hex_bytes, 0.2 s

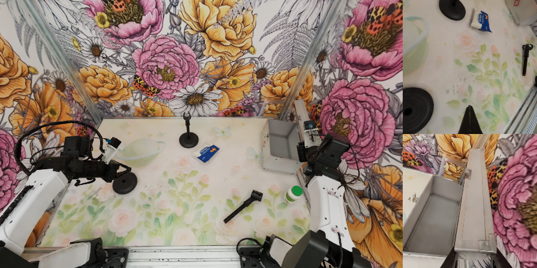R 423 539 417, 34 44 83, 89 -44 -13, 39. L -285 605 335, 62 70 37, 76 -39 -52, 0. Camera 797, 0 76 65, 100 0 0

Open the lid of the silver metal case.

7E989E8078837FD906A61800800800800800800FFF
